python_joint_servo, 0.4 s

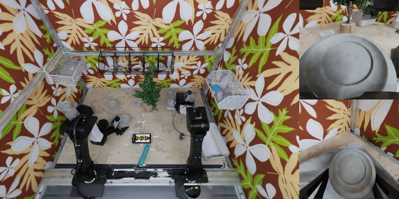R joints 2 125 76 13 37 24, 549 -380 63, 66 -58 -48, -66 -76 1, 88. L joints -8 120 25 69 38 15, 357 142 15, 60 -72 -34, -77 -64 1, 75. Camera -119 -57 906, 63 0 -78, -1 -100 0
right.servo_j([0.042, 2.187, 1.330, 0.222, 0.652, 0.421])
right.gripper.move(0.088)
left.servo_j([-0.142, 2.092, 0.443, 1.211, 0.670, 0.255])
left.gripper.move(0.075)

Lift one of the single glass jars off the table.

right.servo_j([0.091, 2.034, 1.230, 0.119, 0.683, 0.456])
right.gripper.move(0.089)
left.servo_j([-0.142, 1.972, 0.437, 1.101, 0.681, 0.257])
left.gripper.move(0.060)
